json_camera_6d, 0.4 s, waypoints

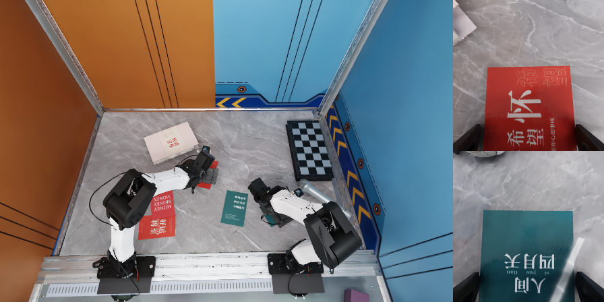R 224 236 1008, 42 26 87, 46 77 -45, 93. L -100 90 1094, 11 -3 99, 96 25 -10, 94. Camera 991, 2 -53 -85
{"right": {"position": [0.224, 0.236, 1.008], "rotation": [0.783, -0.588, -0.203, 0.460, 0.766, -0.449], "gripper": 0.093}, "left": {"position": [-0.100, 0.090, 1.094], "rotation": [0.245, -0.968, -0.058, 0.963, 0.250, -0.099], "gripper": 0.094}}

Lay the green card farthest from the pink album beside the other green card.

{"right": {"position": [0.227, 0.244, 1.005], "rotation": [0.779, -0.594, -0.200, 0.457, 0.757, -0.467], "gripper": 0.094}, "left": {"position": [-0.100, 0.095, 1.094], "rotation": [0.241, -0.969, -0.047, 0.962, 0.245, -0.117], "gripper": 0.094}}
